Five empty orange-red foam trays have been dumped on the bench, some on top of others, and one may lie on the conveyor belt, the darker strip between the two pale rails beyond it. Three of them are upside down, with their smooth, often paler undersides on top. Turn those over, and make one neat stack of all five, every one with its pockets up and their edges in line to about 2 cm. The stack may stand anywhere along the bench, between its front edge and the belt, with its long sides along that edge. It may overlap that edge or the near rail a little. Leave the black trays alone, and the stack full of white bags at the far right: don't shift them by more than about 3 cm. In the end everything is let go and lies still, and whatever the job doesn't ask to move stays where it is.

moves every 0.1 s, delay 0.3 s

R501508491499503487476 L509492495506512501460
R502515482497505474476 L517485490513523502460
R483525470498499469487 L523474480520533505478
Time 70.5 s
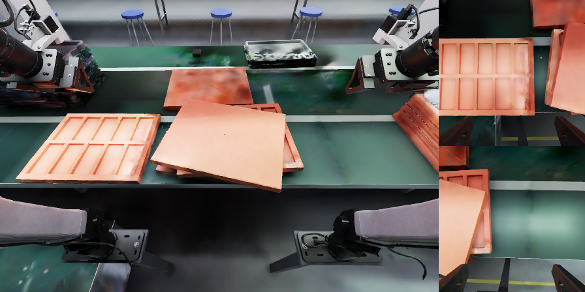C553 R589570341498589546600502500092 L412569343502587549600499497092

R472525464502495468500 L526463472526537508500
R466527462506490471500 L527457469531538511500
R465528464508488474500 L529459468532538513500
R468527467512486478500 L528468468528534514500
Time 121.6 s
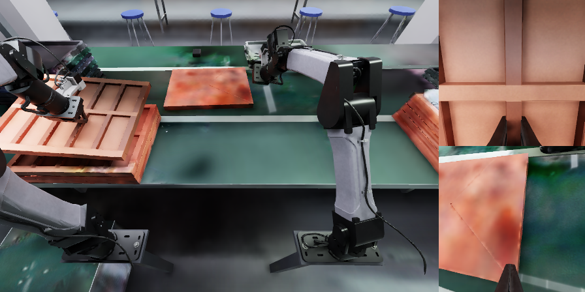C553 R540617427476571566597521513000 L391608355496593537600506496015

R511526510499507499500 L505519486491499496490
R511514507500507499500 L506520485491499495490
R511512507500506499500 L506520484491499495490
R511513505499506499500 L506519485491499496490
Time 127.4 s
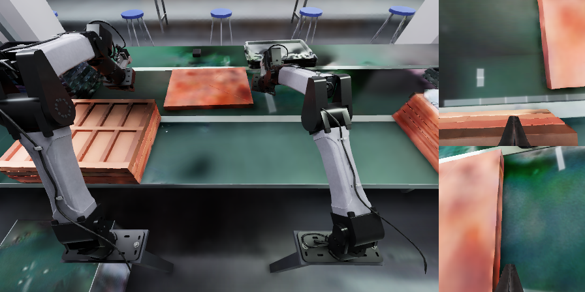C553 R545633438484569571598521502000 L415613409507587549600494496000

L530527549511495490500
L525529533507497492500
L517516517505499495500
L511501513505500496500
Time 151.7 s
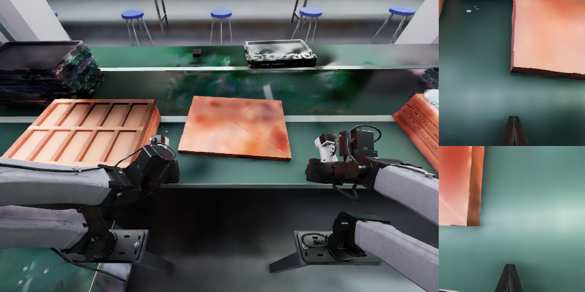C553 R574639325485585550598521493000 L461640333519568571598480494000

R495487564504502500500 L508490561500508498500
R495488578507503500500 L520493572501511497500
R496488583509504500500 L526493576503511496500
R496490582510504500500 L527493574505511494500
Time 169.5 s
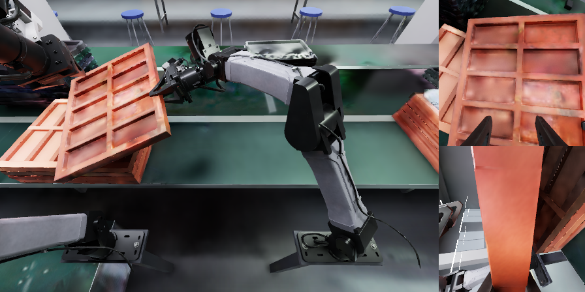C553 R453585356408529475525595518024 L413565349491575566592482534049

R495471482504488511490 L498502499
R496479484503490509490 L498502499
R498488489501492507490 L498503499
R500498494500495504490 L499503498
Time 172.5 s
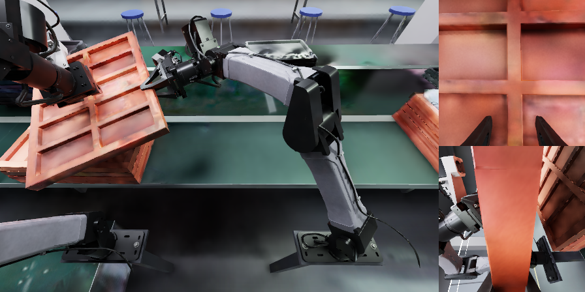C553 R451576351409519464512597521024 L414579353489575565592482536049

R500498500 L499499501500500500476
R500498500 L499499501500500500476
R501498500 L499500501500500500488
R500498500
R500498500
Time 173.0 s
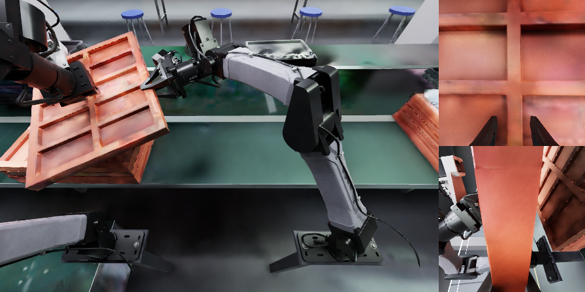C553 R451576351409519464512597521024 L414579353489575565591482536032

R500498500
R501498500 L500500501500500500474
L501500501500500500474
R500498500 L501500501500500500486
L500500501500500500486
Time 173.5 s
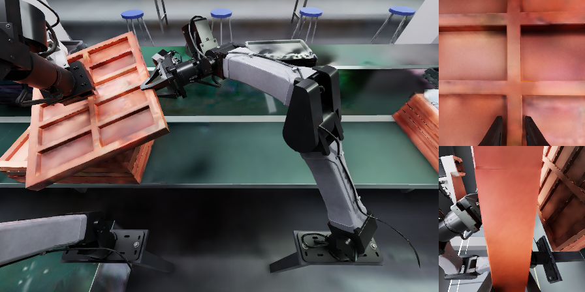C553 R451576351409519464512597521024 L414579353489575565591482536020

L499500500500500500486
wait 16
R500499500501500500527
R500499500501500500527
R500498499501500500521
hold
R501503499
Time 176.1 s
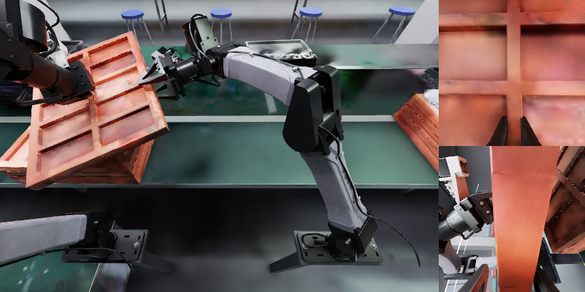C553 R451575351408518465510597524049 L414578353489575565592482536015

R549494509494498497500
R544489513498500499500 L480500500499488505490
R536485512501500501500 L461500500498477510490
R521489502 L448505503494467512490
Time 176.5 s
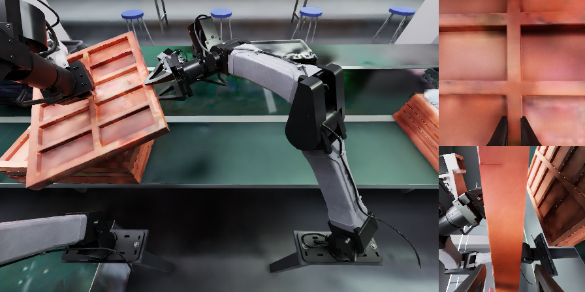C553 R457576353409520464512597522054 L414578353489575565592482536015

R511496495497497500500 L442507504491460512490
R505504492494497499500 L445507504493457508490
R504505493494498499500 L450507501495455505490
R503505493494498499500 L458508493498455502490
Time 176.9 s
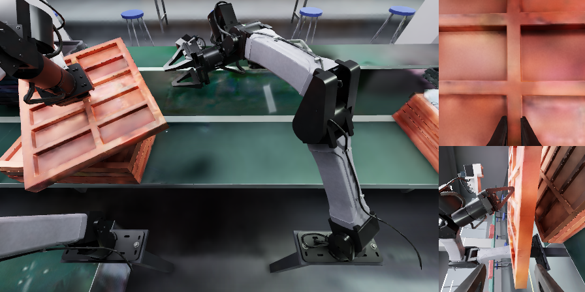C553 R467571360407520468511596527054 L406582355473577558585490552015

R502505493494498499500 L463509489500454500490
R502502494495498499500 L469514486499455497490
R502500495496499499500 L472518486497455495490
R502500497497499499500 L472524497498459494490
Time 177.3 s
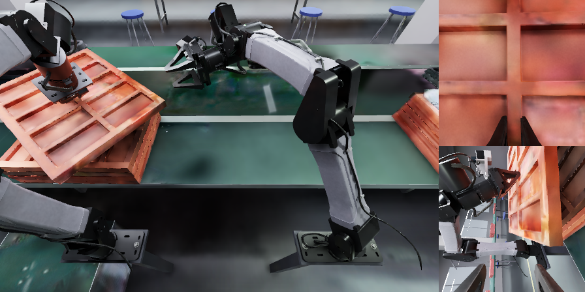C553 R468572359408520467511596526054 L394587359453580538559496581015

R501500498 L472529507499463495490
L478534504498474498490
L485536499497483499490
L494534487494491500490
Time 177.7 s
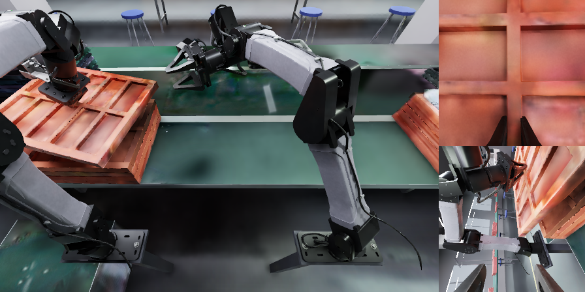C553 R468572358408519465511597523054 L387593360449584520526493596015

L498534482491494500490
R499498501 L498526483491496500490
R499499501 L497516488494497501490
L497508491496497501490
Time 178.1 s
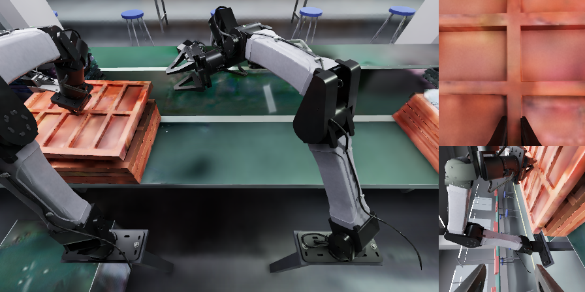C553 R468572357409519464512597521054 L383605363450586508506494600015

L496506491496497501490
L497505490495498501490
L497505489495498501490
L497505489495498501490
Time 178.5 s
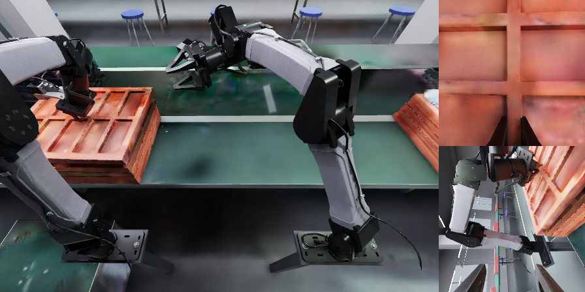C553 R468572357409519464512597522054 L383609362451587506505496600015

L497504490495498501490
L497502494496499501490
L498501494497499501490
L499499495497500502490
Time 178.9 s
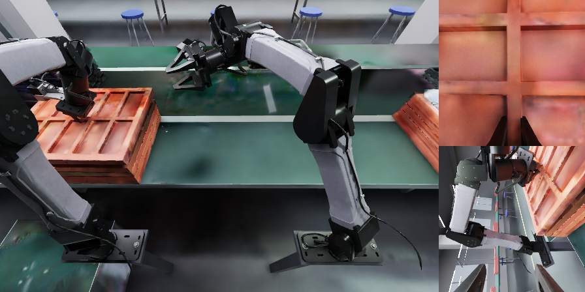C553 R468572357409519464512597522054 L383610361451587505504496600015

L499498496
L499498497
hold
hold
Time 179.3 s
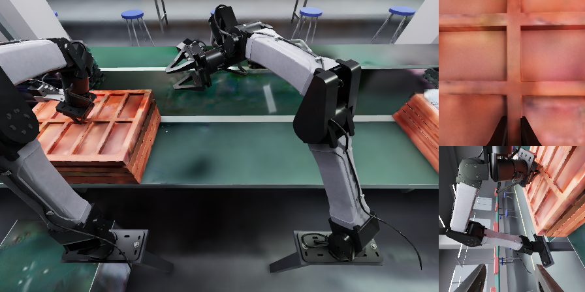C553 R468572357409519464512597522054 L382611360451587503503498600015

hold
hold
hold
L501504501
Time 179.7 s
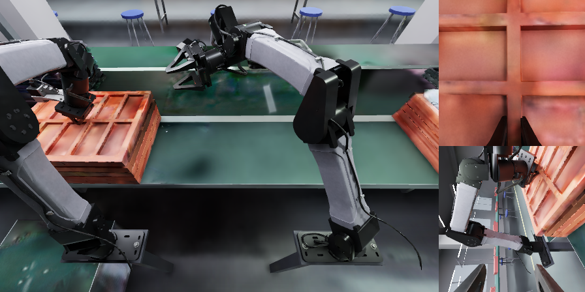C553 R468572358409519464512597522054 L382610359450586501503500600015

L500509500
L500510500
L500508503
L500504505
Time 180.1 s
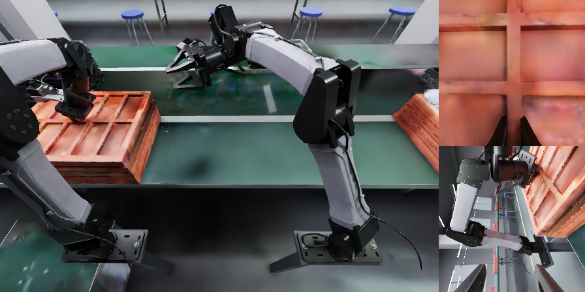C553 R468572358409519464511597522054 L382611359450586501503501600015

L500504505
L500503505
L501503505
L501503505
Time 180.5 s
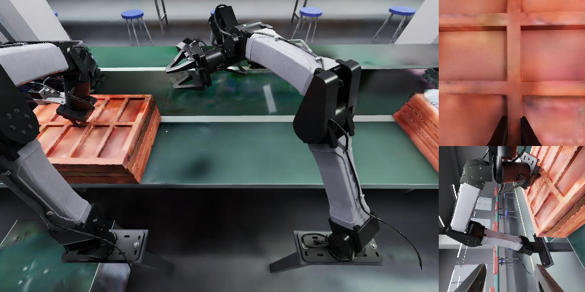C553 R468572358408519464511597523054 L382612358449586500503502600015

L501503505
L501502504
L501502503
L501501503501500499526
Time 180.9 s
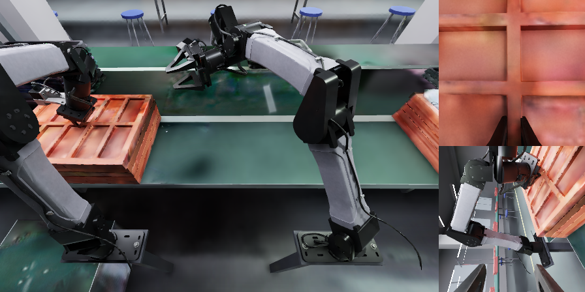C553 R468572358408519464511597523054 L381613358449586500503502600015

L502501501500500499526
L502501501500500499520
hold
hold
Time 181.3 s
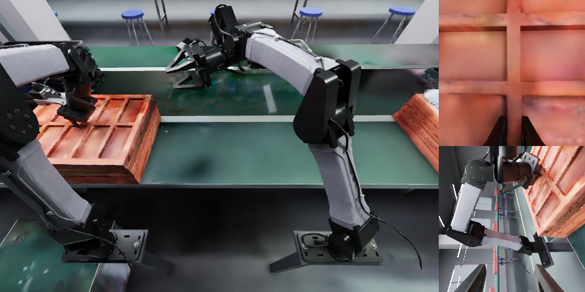C553 R468572358408519464511597523054 L381613359449586501503501600030

hold
L503482491495500498500
L505464481490500497500
L504442476493501498500
L504432469495502499500
L502440472498501499500
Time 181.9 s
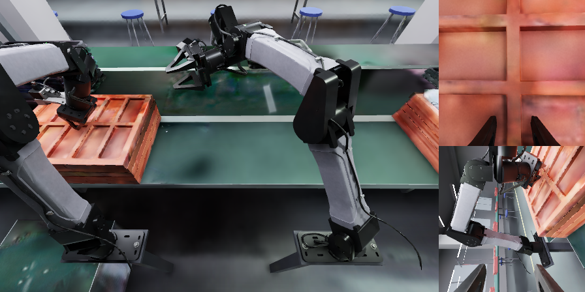C553 R468572358408519464511597523054 L381611359449586501503501600040

L500443479501499500500
L500460483
L501478484
L502491484496500499500
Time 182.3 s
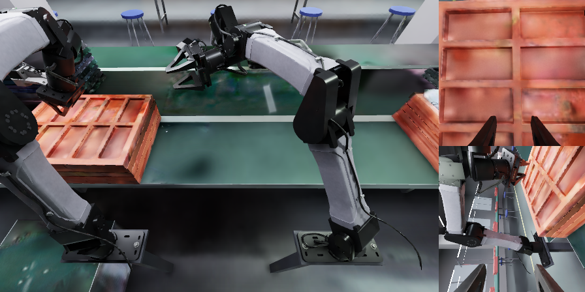C553 R468572358408519464511597523054 L382594357449586501503500600040

L501492486
L501492488
L501492489
L501491491
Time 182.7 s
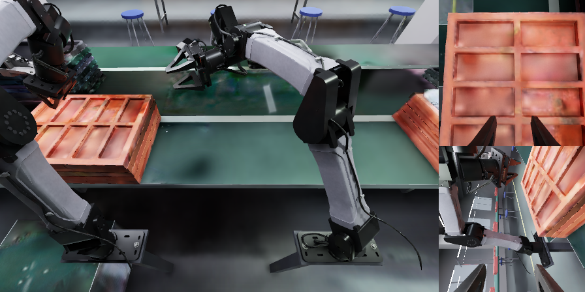C553 R468572358408519464511597523054 L382588356449586502503499600040

L501491494
L500492497
L500495499
hold
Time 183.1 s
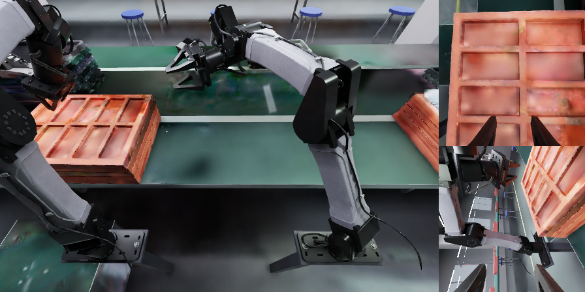C553 R468572358408519464511597523054 L382588354449586500502502600040

hold
hold
hold
hold
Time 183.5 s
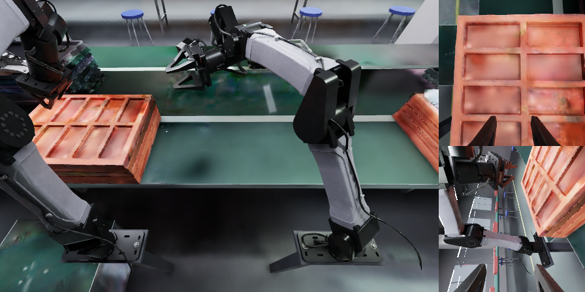C553 R468572358408519464511597523054 L382586353449586501502500600040

hold
hold
hold
hold
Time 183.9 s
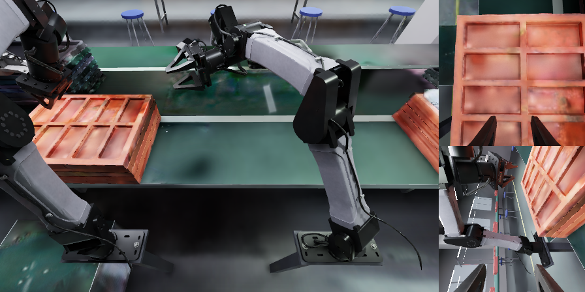C553 R468572358408519464511597523054 L382586353449586501503501600040

hold
hold
hold
hold
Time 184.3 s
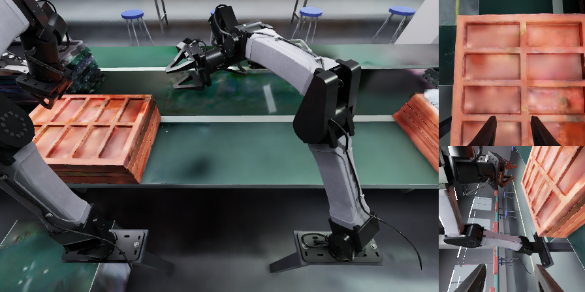C553 R468572358408519464511597523054 L382586353449586501503501600040

hold
hold
hold
hold
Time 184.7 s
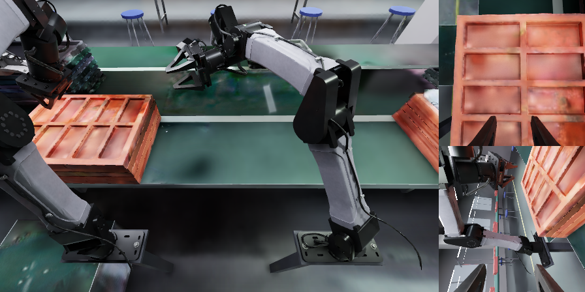C553 R468572358408519464511597523054 L382586353449586501503501600040

done
